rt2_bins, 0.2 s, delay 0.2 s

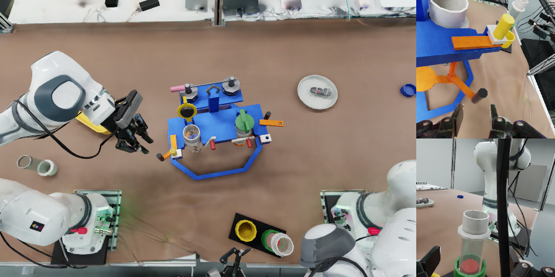R -155 -110 165, 47 -87 -16, -86 -49 13, 84. L 201 248 251, -37 -51 -78, -93 19 32, 36. Camera -14 30 934, 33 2 -94, 0 -100 -2

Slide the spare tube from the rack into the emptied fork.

0 130 125 125 129 126 127 1 128 128 128 128 128 128 147
